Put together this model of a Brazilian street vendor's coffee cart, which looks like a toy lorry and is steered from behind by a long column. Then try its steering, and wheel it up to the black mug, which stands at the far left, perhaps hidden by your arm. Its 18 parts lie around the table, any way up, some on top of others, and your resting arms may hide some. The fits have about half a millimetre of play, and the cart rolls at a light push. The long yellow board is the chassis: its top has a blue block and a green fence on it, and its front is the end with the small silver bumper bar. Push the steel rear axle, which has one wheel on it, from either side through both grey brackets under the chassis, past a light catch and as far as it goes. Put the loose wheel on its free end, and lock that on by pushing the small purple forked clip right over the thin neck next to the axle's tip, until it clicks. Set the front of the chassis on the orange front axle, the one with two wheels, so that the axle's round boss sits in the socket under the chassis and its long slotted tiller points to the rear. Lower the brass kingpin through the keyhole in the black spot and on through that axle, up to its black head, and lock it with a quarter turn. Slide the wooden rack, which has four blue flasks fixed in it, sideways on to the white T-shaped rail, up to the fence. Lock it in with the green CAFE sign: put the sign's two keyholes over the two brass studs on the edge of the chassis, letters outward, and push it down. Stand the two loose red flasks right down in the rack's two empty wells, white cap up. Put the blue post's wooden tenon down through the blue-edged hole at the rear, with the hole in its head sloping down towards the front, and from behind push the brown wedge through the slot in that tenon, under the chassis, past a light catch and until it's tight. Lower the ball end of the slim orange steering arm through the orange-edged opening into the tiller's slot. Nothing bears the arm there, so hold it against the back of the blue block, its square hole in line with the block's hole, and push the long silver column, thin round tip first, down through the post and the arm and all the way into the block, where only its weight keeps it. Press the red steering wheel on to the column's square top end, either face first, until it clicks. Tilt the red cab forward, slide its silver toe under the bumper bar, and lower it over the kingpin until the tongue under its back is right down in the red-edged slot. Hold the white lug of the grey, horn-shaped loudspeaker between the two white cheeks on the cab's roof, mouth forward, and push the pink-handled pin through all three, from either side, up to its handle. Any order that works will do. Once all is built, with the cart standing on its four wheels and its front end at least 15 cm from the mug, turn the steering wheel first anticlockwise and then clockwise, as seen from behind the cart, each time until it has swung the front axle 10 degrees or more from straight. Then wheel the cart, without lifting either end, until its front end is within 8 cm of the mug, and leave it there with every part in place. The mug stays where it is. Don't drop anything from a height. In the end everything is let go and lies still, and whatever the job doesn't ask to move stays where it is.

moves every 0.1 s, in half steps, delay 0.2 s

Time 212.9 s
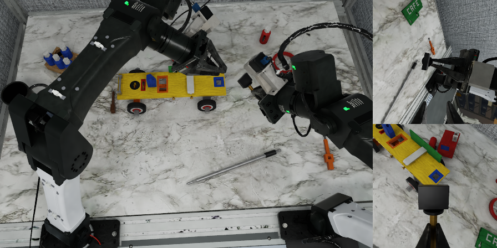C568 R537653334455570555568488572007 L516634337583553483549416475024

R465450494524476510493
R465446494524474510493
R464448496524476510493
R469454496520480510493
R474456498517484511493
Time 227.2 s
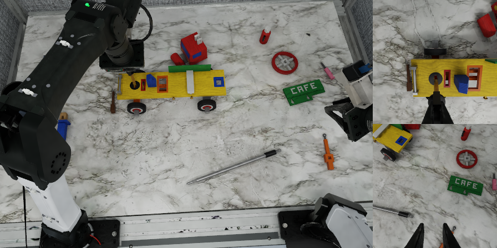C568 R578646320464575556584500554023 L458658356498597526600501504008

hold
L500504500
L500510500503500499493
L500514500
L500512504
L502498510508500497493
L502498510508500497493
L502498510505500498493
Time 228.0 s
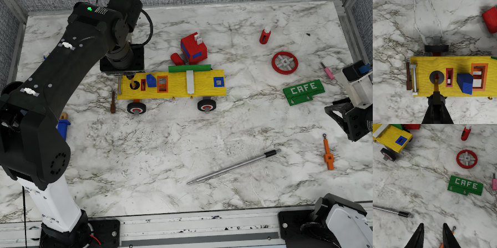C568 R578646320464575556584500554023 L457661354498597524600501504008

L504498511505500498493
L504498511505500498493
L504498511505500498493
L502498510505500498493
L502498510505500498493
L503498508
L502498505503500499493
L503498508505500498493
L504498511505502498493
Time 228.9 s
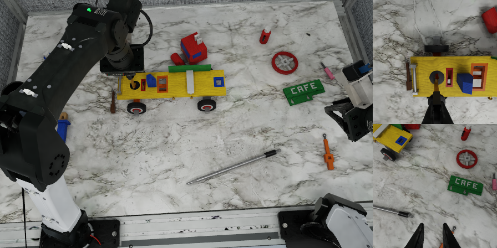C568 R578646320464575556584500554023 L457661354498597525600501504008

L502498510505502498493
L504498511
L504498511
L502498510
L502498510
L503498508
L499494502
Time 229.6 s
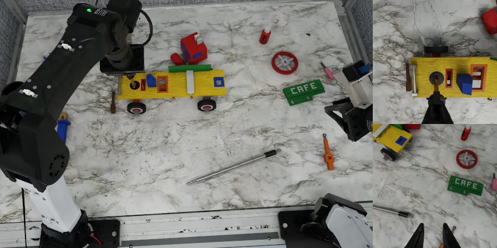C568 R578646320464575556584500554023 L458661356498596527600500504008

L497496496
L497496496
L498496495
L500496496
L500496496
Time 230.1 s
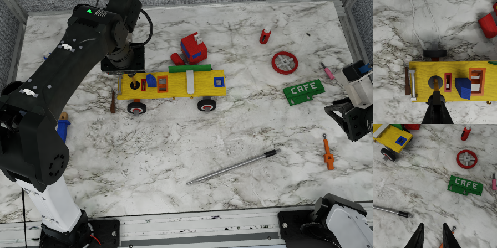C568 R578646320464575556584500554023 L458661356499596528600500504008

L500496496
L501494498
L500494500
L502494501
L501494503
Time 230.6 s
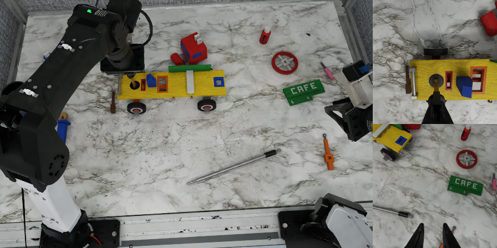C568 R578646320464575556584500554023 L458662355498596526600501504008

L501496503
L501496503
hold
hold
L500502500
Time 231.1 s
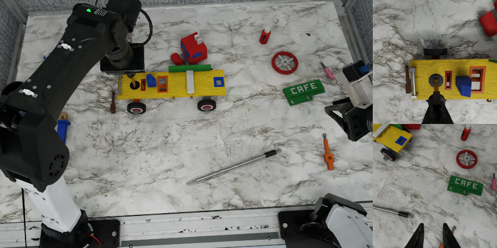C568 R578646320464575556584500554023 L458661356499596527600500503008

L500504500
L500506500
L499508502
L499510502
L499512502
L500512500
L501514498
L499514497
L499514497
L500514496
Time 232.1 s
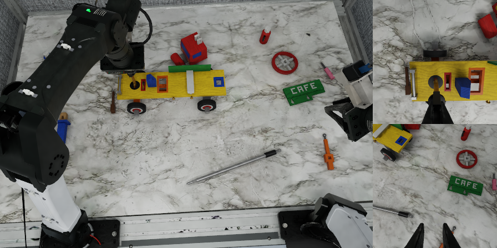C568 R578646320464575556584500554023 L458661356499596528600500504008

L500514496
L499512497
L500504500
hold
hold
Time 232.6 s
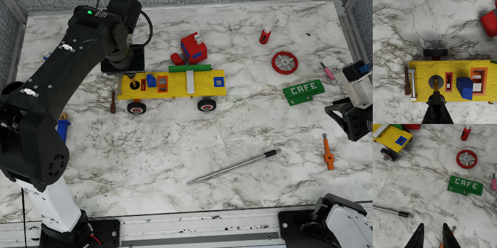C568 R578646320464575556584500554023 L458662356499596527600500504008

hold
L500508500
L500514500
L502518501
L502516501
L502512501
L502514501
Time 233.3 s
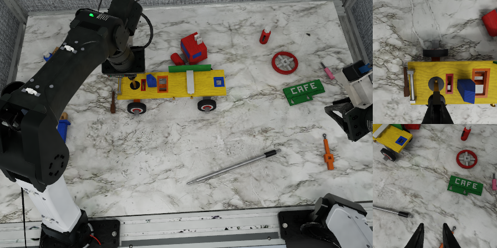C568 R578646320464575556584500554023 L458665356499596527600500504008

L502514501
L502512501
L502512501
L502514501
L500514500
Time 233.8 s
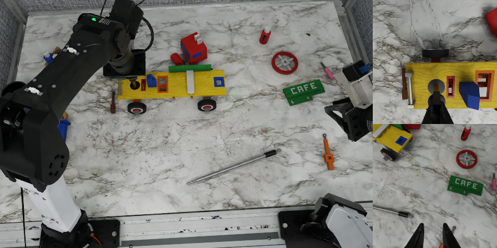C568 R578646320464575556584500554023 L458667356499596527600500504008

L502514501
L502514501
L502512501
L502514501
L502516501
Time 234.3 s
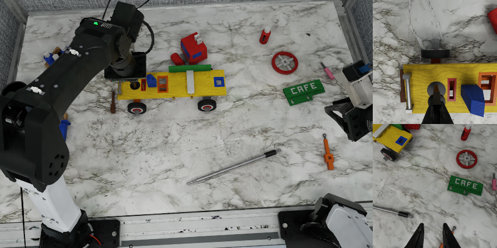C568 R578646320464575556584500554023 L458670356499596527600500504008

L502514501
L502516501
L502518501
L500518500
L502518501
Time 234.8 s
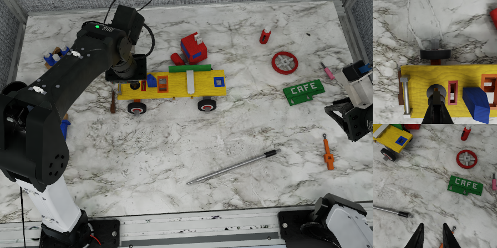C568 R578646320464575556584500554023 L458672356499596527600500504008

L502520501
L502518501
L502520501
L502522501
L500522500
